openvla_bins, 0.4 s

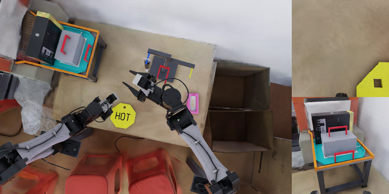R -60 -68 713, -85 -51 14, 52 -85 5, 45. L -158 22 955, 57 -39 73, 60 80 -4, 0. Camera 1010, 0 -6 -100

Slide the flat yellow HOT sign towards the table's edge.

128 128 128 128 128 128 121 129 130 143 127 129 128 0
